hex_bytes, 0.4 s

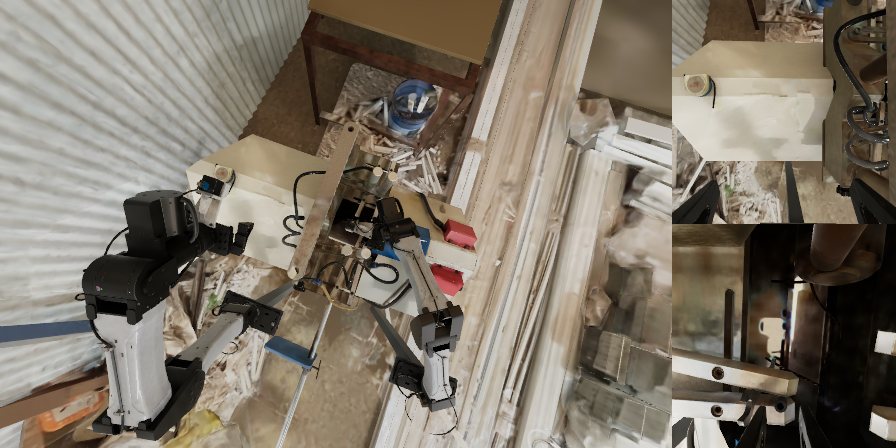R 106 851 68, -36 93 -2, 28 13 95, 24. L -245 531 79, 16 88 45, 95 0 -32, 95. Camera 834, 0 99 13, 100 0 0

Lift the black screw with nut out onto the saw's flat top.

7C07EE87A8307EB827BF7800800800800800800000
